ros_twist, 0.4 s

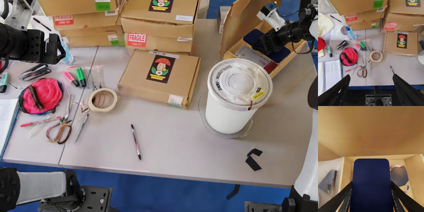R 582 -276 116, 46 47 -75, 72 -69 1, 76. L 286 344 333, 55 0 -83, -3 -100 -2, 94. Camera -75 0 718, 51 10 -86, 10 -99 -6

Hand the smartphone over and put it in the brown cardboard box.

right_twist: {linear: {x: 0.000, y: -0.001, z: 0.000}, angular: {x: 0.00, y: 0.00, z: 0.00}}
right_gripper: {position: 0.066}
left_twist: {linear: {x: 0.001, y: -0.001, z: 0.001}, angular: {x: -0.01, y: 0.00, z: -0.01}}
left_gripper: {position: 0.095}
